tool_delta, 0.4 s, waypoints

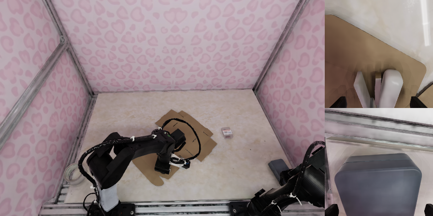R 576 833 250, -3 100 1, -99 -3 -16, 94. L -2 835 334, 0 100 0, -27 0 -96, 71. Camera 866, -1 76 64, 100 2 0

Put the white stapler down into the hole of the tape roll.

R501498516502502497500 L500501510499499499499
